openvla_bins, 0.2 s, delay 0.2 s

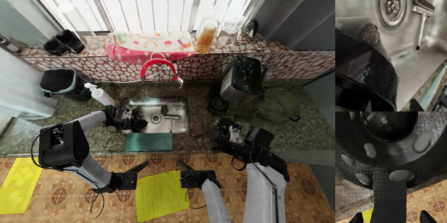R 311 186 517, 8 18 98, 94 32 -13, 64. L -235 106 684, 71 28 65, 70 -34 -62, 45. Camera 675, 1 -38 -92

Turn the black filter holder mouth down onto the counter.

127 127 122 127 127 128 175 128 128 128 128 129 128 118
